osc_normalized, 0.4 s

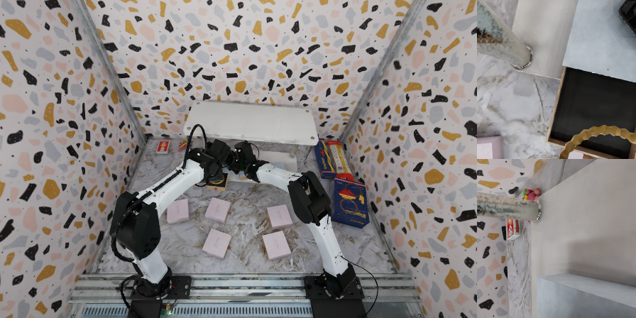R 510 107 111, 58 65 -50, -9 -55 -83, 1. L 379 159 173, 50 14 -86, 12 -99 -9, 6. Camera -117 52 870, 64 -2 -77, -1 -100 2

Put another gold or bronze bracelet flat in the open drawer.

[0.000, 0.000, 0.000, 0.000, 0.000, 0.000, 0.94, 0.075, -0.057, -0.043, -0.005, -0.004, -0.011, 1.00]
